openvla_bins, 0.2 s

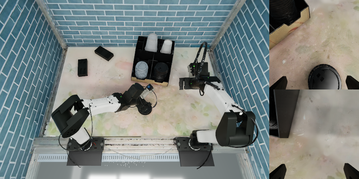R 322 -35 946, -4 -2 100, 100 -4 4, 94. L 65 53 928, 57 -2 82, 57 73 -38, 94. Camera 936, 1 -47 -88

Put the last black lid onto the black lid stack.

128 128 128 128 128 128 255 121 143 131 126 127 130 255
